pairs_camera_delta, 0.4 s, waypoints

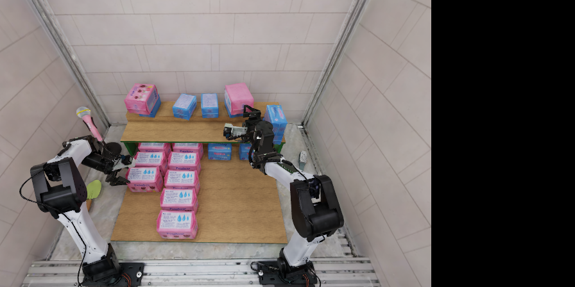R 126 -114 852, -22 -73 64, 1 66 75, 92. L -362 141 880, 69 45 56, 0 -78 63, 69. Camera 860, -1 -64 -77

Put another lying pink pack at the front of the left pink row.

R: position x=+0 y=+0 z=+0 rotation rx=+0.1 ry=+0.0 rz=+0.1 grip=+1 | L: position x=+7 y=+7 z=-1 rotation rx=-1.0 ry=+1.8 rz=-0.3 grip=-41
